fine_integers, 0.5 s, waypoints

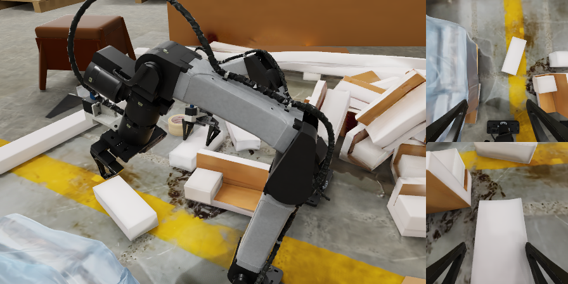R 421 -177 68, -6 70 -71, 100 4 -5, 93. L 279 277 310, 49 -1 -87, 2 -100 2, 93. Camera -143 626 684, 44 -72 -54, -85 -52 0
42139,-17665,6751,-17358,-17590,-6504,9272,27936,27738,30990,30259,361,7908,9320

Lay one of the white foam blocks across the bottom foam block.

42734,-17788,6836,-17331,-17937,-6803,9319,27928,27735,30993,30257,364,7906,9320
